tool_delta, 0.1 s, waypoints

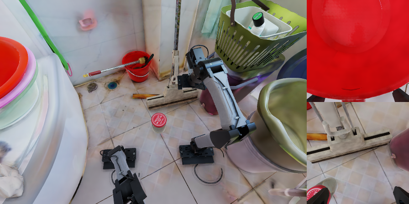R 177 550 461, -1 90 44, 100 0 2, 92. L 76 795 -245, 9 98 -16, -90 1 -44, 92. Camera 862, -2 84 54, 100 2 0

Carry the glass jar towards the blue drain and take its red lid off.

R500500500 L496500445499496500501
